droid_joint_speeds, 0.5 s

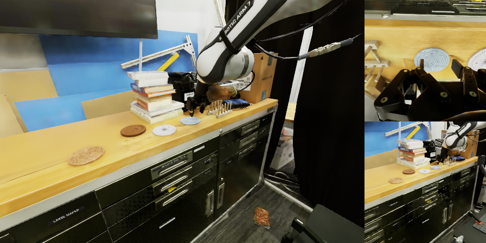R joints -38 9 33 -123 -7 155 -4, 657 -61 404, 40 1 -92, -5 100 -1, 60. Camera 158 338 626, 78 -50 -38, -55 -83 -4

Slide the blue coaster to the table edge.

[0.17, 0.30, -0.11, 0.41, -0.15, -0.17, 0.08, 0.31]
